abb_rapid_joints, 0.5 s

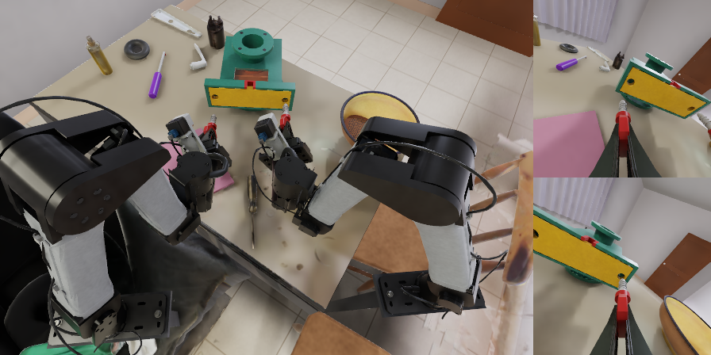R joints 55 127 44 82 62 -30, 362 -49 102, 99 -11 0, -9 -86 51, 10. L joints -40 117 25 82 -34 -31, 368 126 80, 98 -10 -15, -3 -91 42, 10. Camera -26 46 605, 46 -7 -89, -8 -100 4
T_ROB_R: MoveAbsJ [55.2,127.1,43.7,82.4,61.6,-29.5], vmax, fine, tool0;
T_ROB_R: g_MoveTo 9.8;
T_ROB_L: MoveAbsJ [-40.0,116.9,24.7,81.8,-33.8,-30.6], vmax, fine, tool0;
T_ROB_L: g_MoveTo 9.7;

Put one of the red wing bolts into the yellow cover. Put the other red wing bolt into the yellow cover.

T_ROB_R: MoveAbsJ [55.2,127.2,43.8,82.4,61.4,-30.1], vmax, fine, tool0;
T_ROB_R: g_MoveTo 0.0;
T_ROB_L: MoveAbsJ [-38.9,117.2,27.1,85.2,-32.3,-33.3], vmax, fine, tool0;
T_ROB_L: g_MoveTo 0.0;
